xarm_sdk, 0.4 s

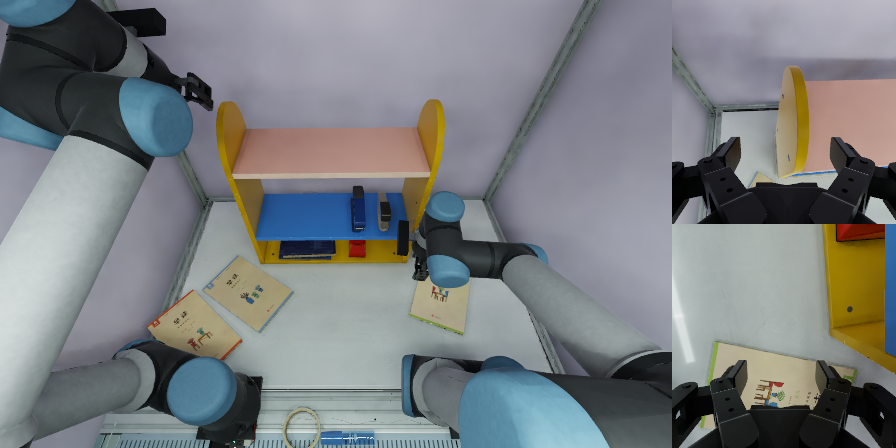R 337 -197 144, 11 0 -99, 98 -14 11, 62. L 434 328 590, 61 -12 -78, -8 -99 8, 78. Camera -133 32 898, 64 1 -77, 0 -100 -1
right.set_servo_cartesian([336.7, -197.4, 143.6, 173.9, -1.0, 82.1])
right.set_gripper_position(620)
left.set_servo_cartesian([434.3, 328.3, 590.3, 174.2, -37.9, -1.3])
left.set_gripper_position(781)

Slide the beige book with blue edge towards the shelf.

right.set_servo_cartesian([336.5, -197.5, 143.7, 173.9, -1.0, 82.1])
right.set_gripper_position(621)
left.set_servo_cartesian([381.6, 413.7, 494.5, 159.7, -27.6, 30.6])
left.set_gripper_position(783)
